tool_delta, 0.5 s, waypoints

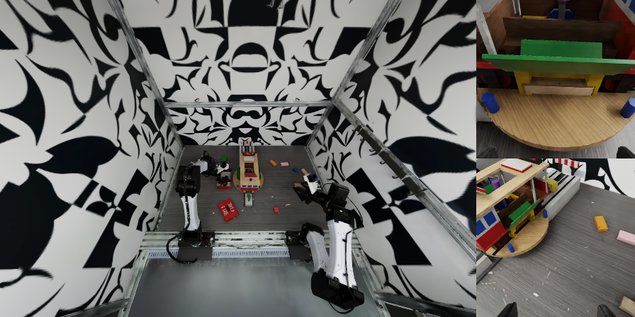R 335 663 334, -48 46 74, 84 0 54, 54. L -55 819 497, 93 36 -1, 0 -4 -100, 83. Camera 904, 1 78 62, 100 -1 0

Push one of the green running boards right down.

R500500500500500500501 L582500502502501507501
